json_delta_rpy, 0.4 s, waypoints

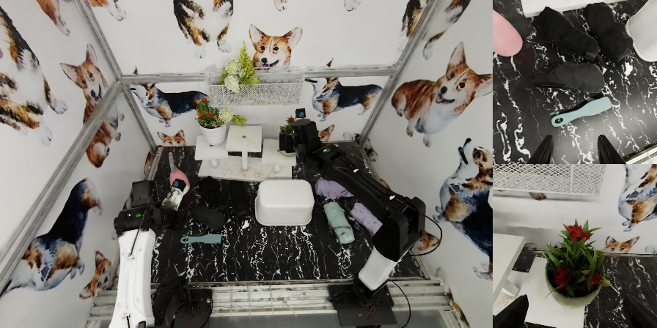R 485 -119 318, 91 -3 -42, 0 -100 6, 89. L 224 292 216, 50 -24 -83, -37 -93 5, 39. Camera -125 72 885, 64 0 -76, -3 -100 -2

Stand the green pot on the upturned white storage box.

{"right": {"position": {"x": 3.5, "y": -1.4, "z": 26.7}, "rotation": {"roll": 2.6, "pitch": -5.7, "yaw": -2.9}, "grip": 1.00}, "left": {"position": {"x": 2.8, "y": 6.6, "z": 9.0}, "rotation": {"roll": 1.8, "pitch": -1.8, "yaw": 1.5}, "grip": 0.44}}
